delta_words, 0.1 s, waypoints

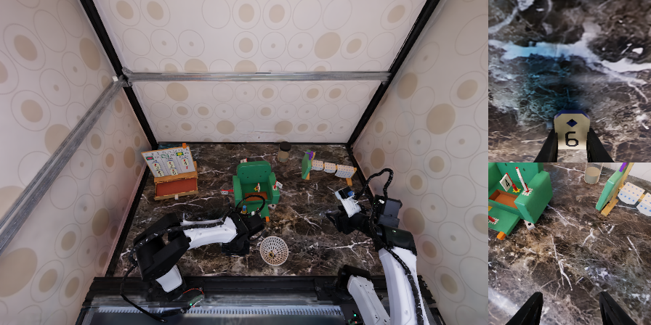R 342 707 347, -34 67 66, 88 -1 47, 55. L -29 869 252, -3 100 -2, 100 3 -3, 29. Camera 884, 0 77 64, 100 -1 0

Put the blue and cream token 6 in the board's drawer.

R left 1 tipaway 0 open 1 L left 40 up 39 away 57 tipaway 5 cw 20 tipright 4 close 29
